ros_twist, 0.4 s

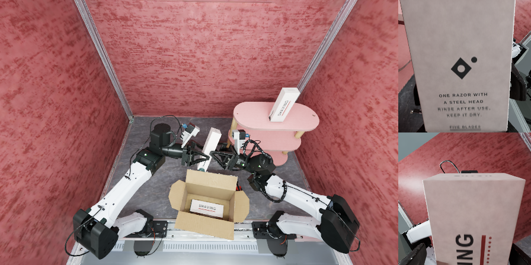R 212 8 382, 20 91 36, 84 2 -54, 82. L 202 31 359, -7 -99 -11, -85 0 53, 56. Camera -128 61 899, 63 0 -78, 1 -100 1

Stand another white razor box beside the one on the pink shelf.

right_twist: {linear: {x: 0.000, y: 0.001, z: 0.000}, angular: {x: 0.00, y: 0.00, z: 0.00}}
right_gripper: {position: 0.082}
left_twist: {linear: {x: 0.000, y: 0.000, z: 0.000}, angular: {x: 0.00, y: 0.00, z: 0.00}}
left_gripper: {position: 0.051}
